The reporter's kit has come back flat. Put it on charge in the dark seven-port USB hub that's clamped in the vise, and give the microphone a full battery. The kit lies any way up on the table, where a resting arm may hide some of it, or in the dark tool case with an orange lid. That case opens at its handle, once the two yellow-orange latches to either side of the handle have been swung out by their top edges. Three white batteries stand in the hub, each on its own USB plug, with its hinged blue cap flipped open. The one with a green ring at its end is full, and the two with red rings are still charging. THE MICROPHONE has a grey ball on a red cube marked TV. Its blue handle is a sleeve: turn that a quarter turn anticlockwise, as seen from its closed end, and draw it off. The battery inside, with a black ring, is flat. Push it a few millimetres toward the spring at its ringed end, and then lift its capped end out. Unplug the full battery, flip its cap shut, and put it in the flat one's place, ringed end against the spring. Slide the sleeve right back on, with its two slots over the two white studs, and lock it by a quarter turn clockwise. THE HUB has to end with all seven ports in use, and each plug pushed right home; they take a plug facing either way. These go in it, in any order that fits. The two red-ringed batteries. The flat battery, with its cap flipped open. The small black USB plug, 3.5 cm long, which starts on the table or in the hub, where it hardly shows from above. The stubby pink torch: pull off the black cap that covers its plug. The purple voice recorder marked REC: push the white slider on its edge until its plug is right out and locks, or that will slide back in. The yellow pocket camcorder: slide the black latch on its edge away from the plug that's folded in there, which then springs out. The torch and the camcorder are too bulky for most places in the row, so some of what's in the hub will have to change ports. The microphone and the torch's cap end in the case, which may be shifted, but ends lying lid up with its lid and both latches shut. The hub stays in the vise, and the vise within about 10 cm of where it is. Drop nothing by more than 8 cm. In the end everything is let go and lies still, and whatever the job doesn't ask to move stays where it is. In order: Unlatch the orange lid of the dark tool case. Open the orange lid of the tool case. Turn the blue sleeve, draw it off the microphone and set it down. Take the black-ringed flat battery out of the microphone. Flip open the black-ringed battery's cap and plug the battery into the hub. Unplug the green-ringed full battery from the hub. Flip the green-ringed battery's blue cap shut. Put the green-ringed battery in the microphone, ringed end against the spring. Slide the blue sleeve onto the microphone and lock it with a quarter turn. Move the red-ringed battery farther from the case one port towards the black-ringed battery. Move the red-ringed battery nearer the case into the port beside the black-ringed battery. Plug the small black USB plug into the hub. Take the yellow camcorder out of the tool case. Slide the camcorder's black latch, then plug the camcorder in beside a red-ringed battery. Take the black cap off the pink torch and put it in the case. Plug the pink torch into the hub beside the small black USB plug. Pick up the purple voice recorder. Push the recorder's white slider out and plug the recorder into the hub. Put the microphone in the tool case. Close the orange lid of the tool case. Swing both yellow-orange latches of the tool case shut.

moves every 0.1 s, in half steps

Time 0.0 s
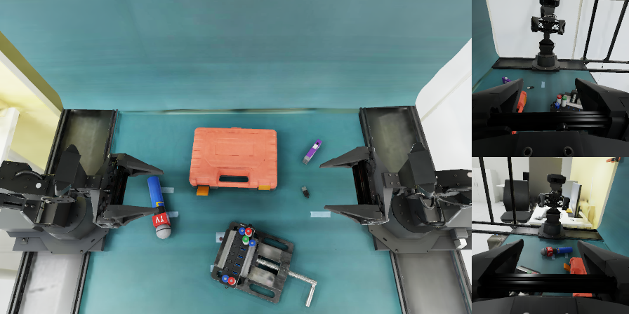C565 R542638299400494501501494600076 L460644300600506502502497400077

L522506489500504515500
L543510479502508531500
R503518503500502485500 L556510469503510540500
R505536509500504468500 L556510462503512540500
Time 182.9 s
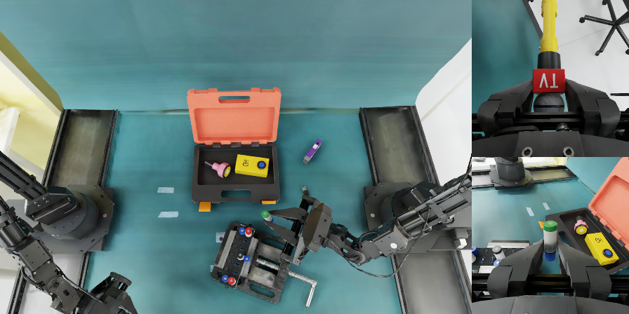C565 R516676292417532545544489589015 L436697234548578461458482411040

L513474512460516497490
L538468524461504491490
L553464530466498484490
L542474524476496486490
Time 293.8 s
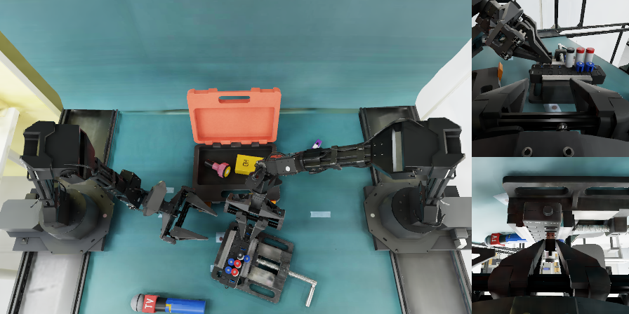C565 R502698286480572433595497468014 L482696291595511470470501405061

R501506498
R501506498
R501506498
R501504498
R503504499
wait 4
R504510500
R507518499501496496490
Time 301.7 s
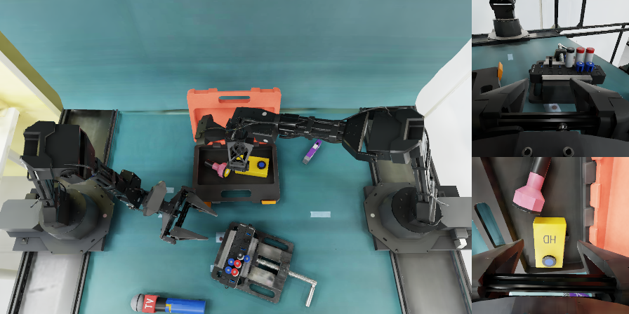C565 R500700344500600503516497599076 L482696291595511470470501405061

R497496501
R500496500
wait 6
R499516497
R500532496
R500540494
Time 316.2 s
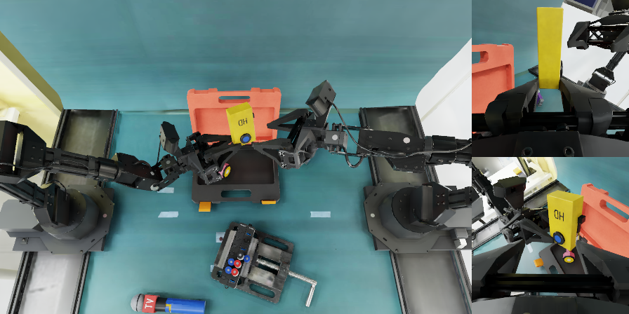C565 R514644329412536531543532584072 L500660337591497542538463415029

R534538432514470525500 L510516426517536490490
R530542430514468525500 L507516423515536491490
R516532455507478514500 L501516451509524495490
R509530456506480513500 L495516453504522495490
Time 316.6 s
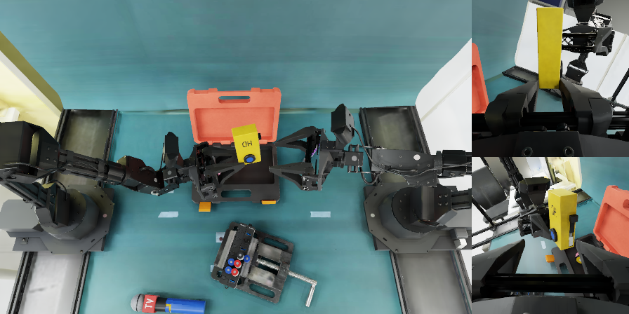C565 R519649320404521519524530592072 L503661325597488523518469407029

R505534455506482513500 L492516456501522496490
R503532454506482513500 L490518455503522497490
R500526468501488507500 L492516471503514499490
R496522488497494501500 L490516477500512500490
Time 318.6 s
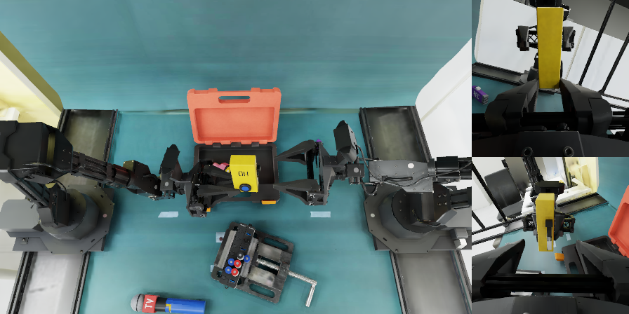C565 R520653313401513510513528595072 L501665310598482498492471405029

hold
hold
hold
R491502501500500500460
R481502499502500501460
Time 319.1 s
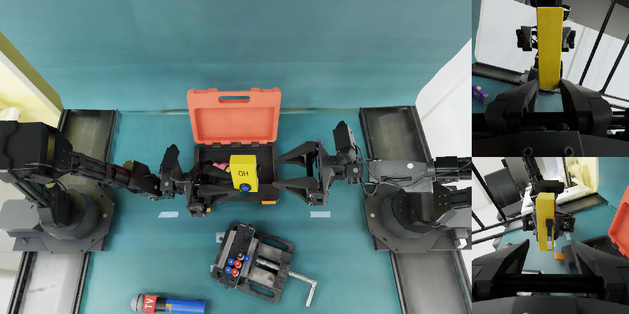C565 R520654313401514510513528595049 L501665310598483498493471405029

R475502498503500499460
R470496499502500501460
R477490499501502503472
R480490501501502503490
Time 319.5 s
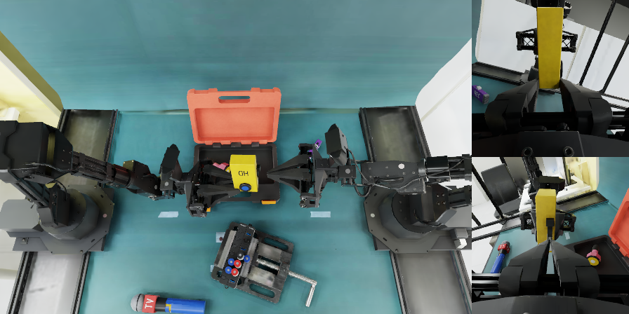C565 R517656312402515510514526595000 L501665310598483498493471405029

R478488500
R478490502
R482488501
R482488501
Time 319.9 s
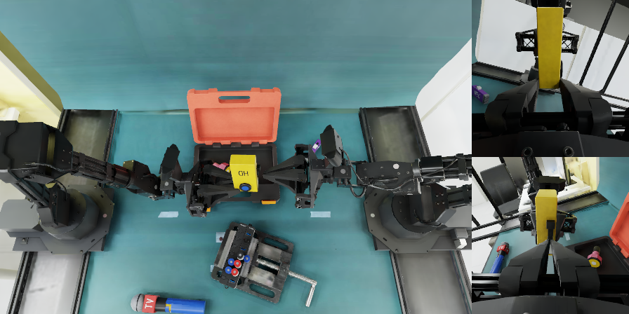C565 R514656312402515511514526595000 L501665311598483498493471405029

R482486501
R484486502
R488486502
R493486501
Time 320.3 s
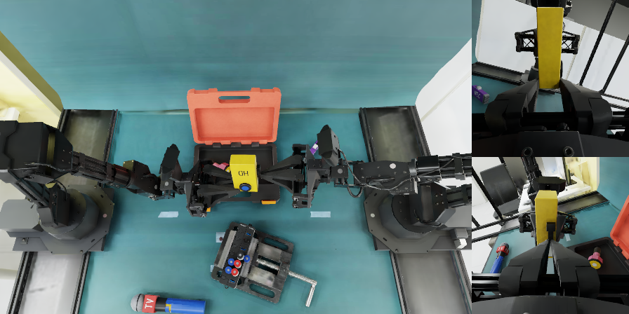C565 R513657312402515511514526595000 L501665311598483498493471405029

R493486501
R494486500
R493488501
R496488500
R497492501
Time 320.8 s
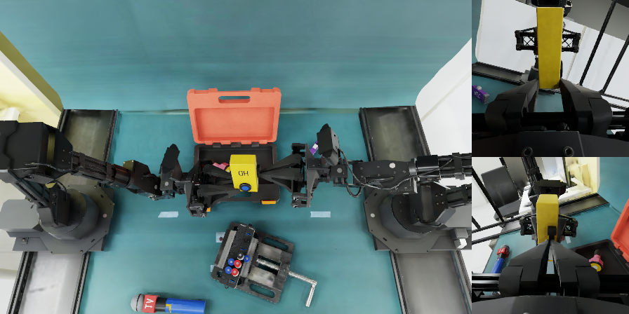C565 R512655312402514511514526595000 L501665311598483498493471405029

hold
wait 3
R499496502
R497494503
R498494506
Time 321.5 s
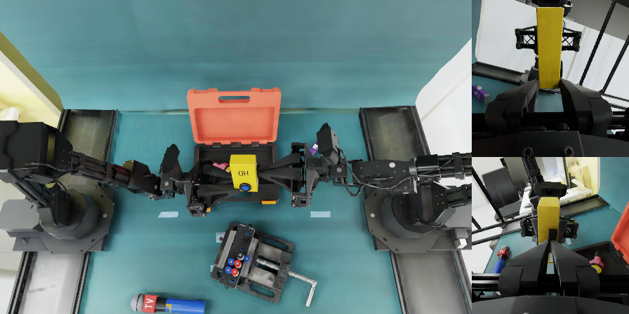C565 R512654312401513510514526596000 L501665311598483498493471405029

R499492504
R500490506 L501502498
R499486508 L499504497501500503490
R500482511 L500508496
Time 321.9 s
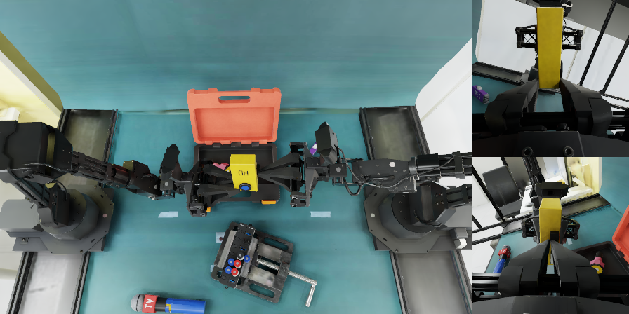C565 R511653312401514510513526596000 L501665311598483498493471405029

R500478511500502504500 L500508496
R500480511 L499510493
R501482509 L499512493500502504490
R501482509 L499512491
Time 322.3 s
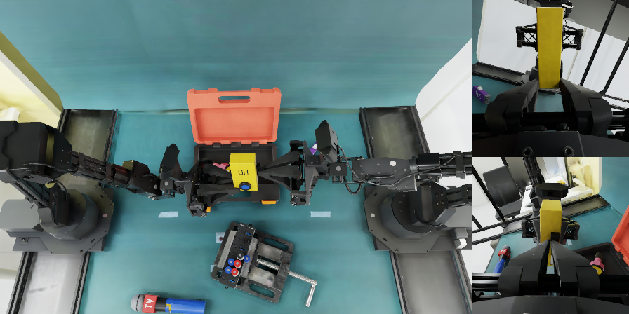C565 R511653313401514509513526596000 L501665311598483499494470405029

R501484507 L499514493
R501490507 L500510496499502502490
R502496505501502503500 L499506497
R503502503 L500502496500500500490
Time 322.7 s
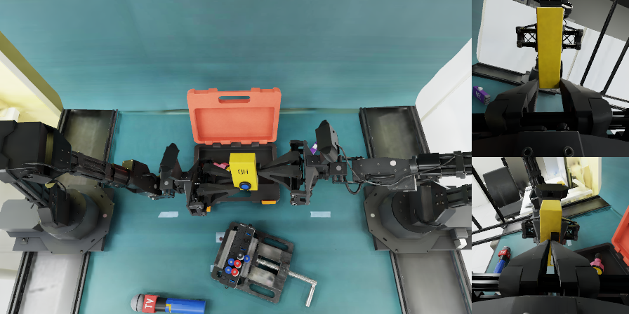C565 R511652313401513510513526596000 L501664311598482499494470405029

R504508501 L500504496
R504512500 L500506496
R504516500 L500508494
R505514498 L500508494
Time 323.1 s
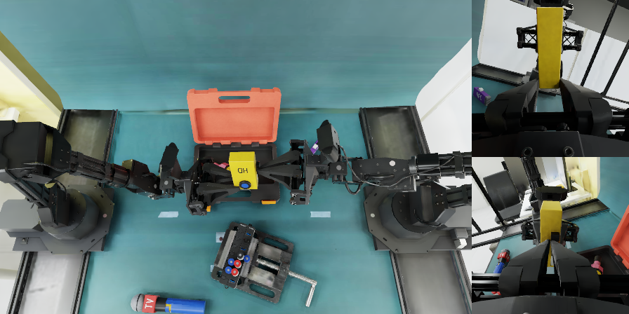C565 R511652313401511511513526596000 L501664312598482499494470405029

R505516498 L500508494
R505516498 L500508494
R505514498 L500508494
R505516498 L500508494
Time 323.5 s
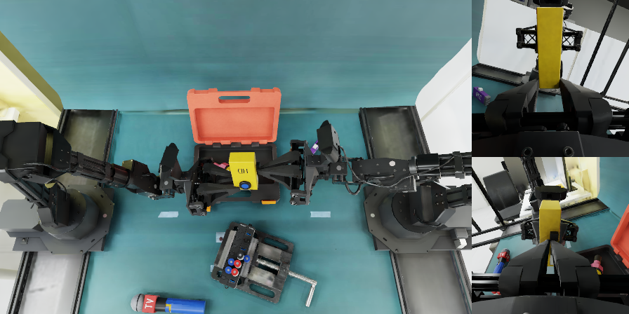C565 R511653313401512511513526596000 L501664311598482499494470405029

R503512497 L500508496
R503508499 L500504500
R502506501 L499504502
R500502500
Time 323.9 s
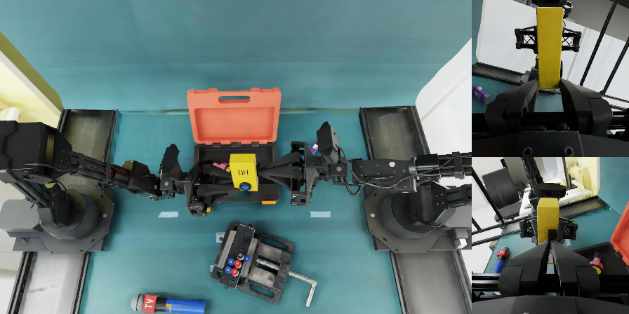C565 R512654313401513511514526596000 L501665311598482499494470405029

hold
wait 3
R501498503499498497500
R499492504
R498486510500498500500 L499504497
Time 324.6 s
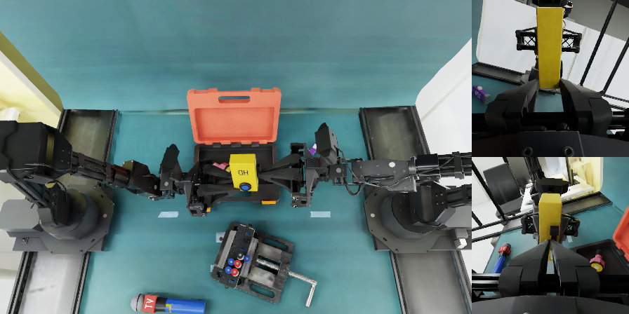C565 R512655312402515508512526596000 L501665311598483499494470405029

R497474514 L500504496499502502490
R497470514500502506500 L500504496
R497468512500502506500 L500506496
R498470510500502506500 L501506498499502502490
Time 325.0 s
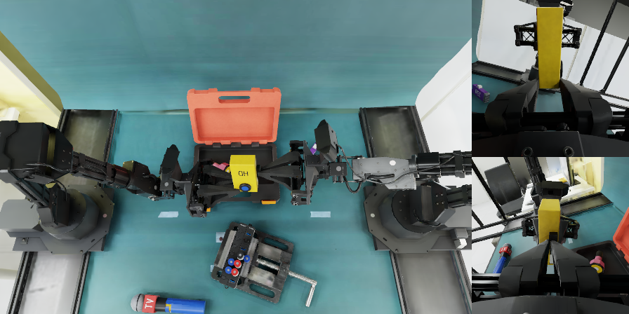C565 R512654313401515507511526596000 L501666311599483498493470405029

R498472510500502506500 L500506496
R498472510501504507500 L499506497
R497472512501504507500 L501504498
R498472510499504508500 L501504498
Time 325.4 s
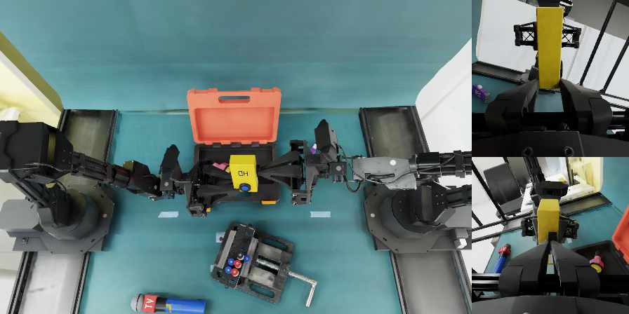C565 R512654313402516508512526596000 L501666311599483498493471405029

R497472507499502508500 L501504496
R497474507500502506500 L500504494
R497474507501502507500 L500502494
R498482506 L501504498
